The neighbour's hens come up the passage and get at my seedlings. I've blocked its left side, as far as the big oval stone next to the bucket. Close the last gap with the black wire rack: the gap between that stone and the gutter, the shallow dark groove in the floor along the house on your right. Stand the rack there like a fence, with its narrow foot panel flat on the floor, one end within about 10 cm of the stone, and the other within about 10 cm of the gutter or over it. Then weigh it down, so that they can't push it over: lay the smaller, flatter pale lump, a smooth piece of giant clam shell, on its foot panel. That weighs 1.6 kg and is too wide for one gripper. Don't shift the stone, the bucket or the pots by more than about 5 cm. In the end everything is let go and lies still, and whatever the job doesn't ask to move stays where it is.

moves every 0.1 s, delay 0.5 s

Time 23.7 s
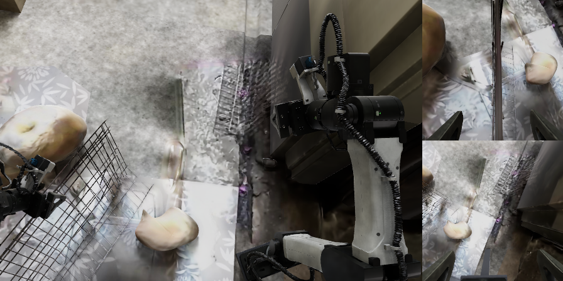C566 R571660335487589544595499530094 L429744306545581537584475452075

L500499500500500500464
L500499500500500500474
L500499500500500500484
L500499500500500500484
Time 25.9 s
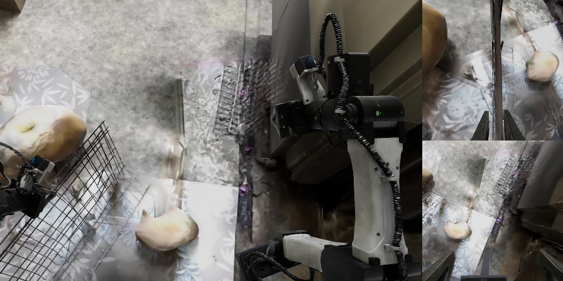C566 R571660335487589544595499530094 L428742306542583537585478452017

L508469513507501492490
L508471512507501492490
L508476512507501492490
L509483510507501492490
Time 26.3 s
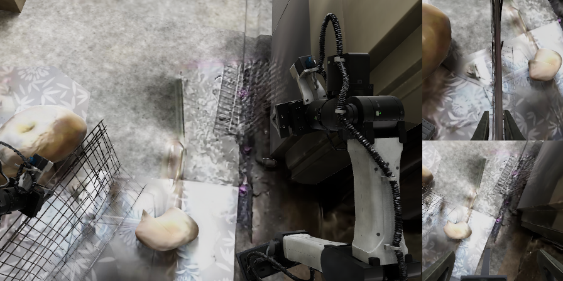C566 R571660335487589544595499530094 L427740306540584537585480452017

L510490507505501492490
L510494503503501492490
L508496502503500494490
L506497502502500495490
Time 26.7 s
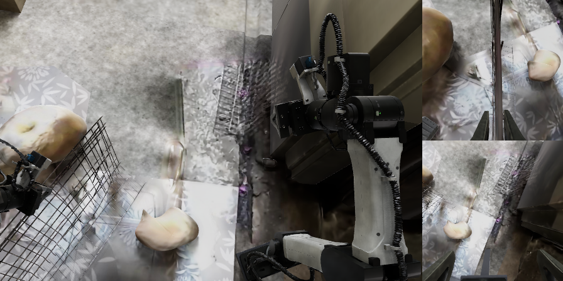C566 R571660335487589544595499530094 L427736307540584537585481452017

L504499501501500497490
L503500500
L501501499
L500502499
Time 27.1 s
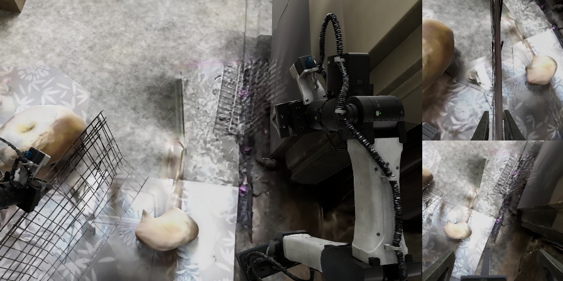C566 R571660335487589544595499530094 L428733309543581540584480450017

L500502499
L503502503500501501490
L505501507499503501490
L510501516498506502490
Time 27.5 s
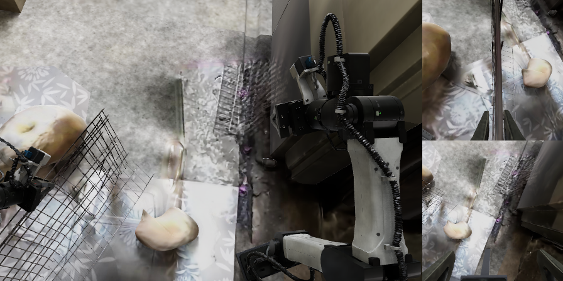C566 R571660335487589544595499530094 L429732309546579541584477450016

L515500526497509503490
L520502535496513504490
L522507536494514504490
L515510524493511504490
L516513518493511505490
L518515516492512505490
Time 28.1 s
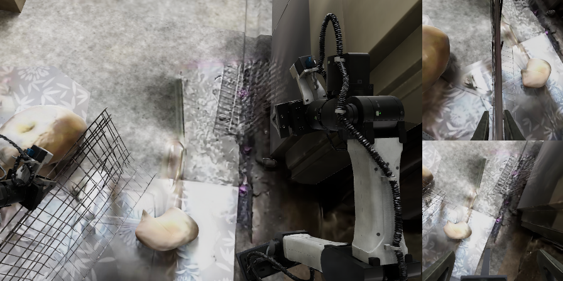C566 R571660335487589544595499530094 L431731311547579540582478447017

L514517511491511505490
L520517514493513505490
L522514517495514505490
L517513513495512505490
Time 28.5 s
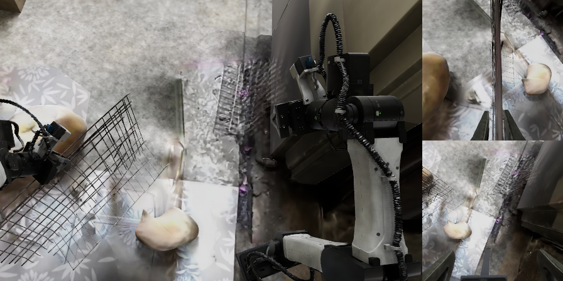C566 R571660335487589544595499530094 L439728325551578536575480437017

L521512515496513505490
L524513515496514505490
L519514510495512505490
L524516509496514505490
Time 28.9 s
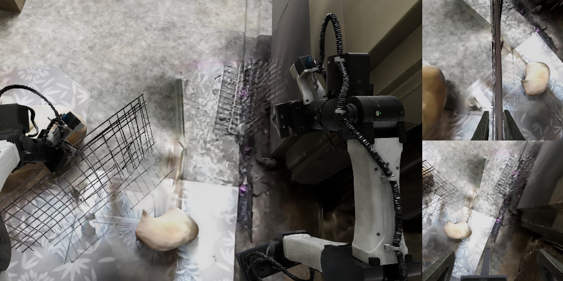C566 R571660335487589544595499530094 L445729333553580528568479430017

L528516507495515505490
L521515503494512505490
L525517502495514505490
L525516500495515505490
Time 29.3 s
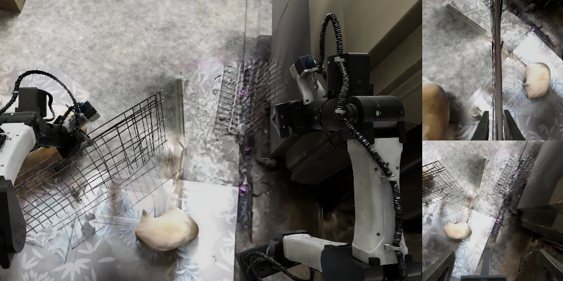C566 R571660335487589544595499530094 L453729341555580523559481422017

L519516498495512505490
L518519496495512505490
L516520493495511505490
L513520493494510505490
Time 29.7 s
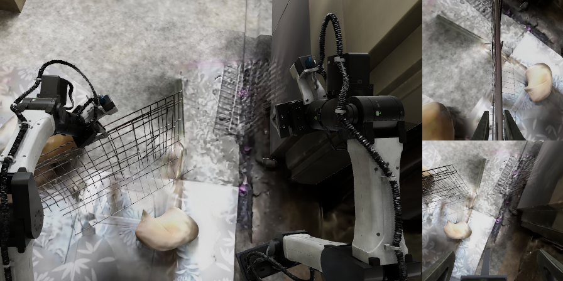C566 R571660335487589544595499530094 L462730347557580517550483415017

L510523492495509505490
L506523490495507505490
L503522489495506505490
L501520489495505505490
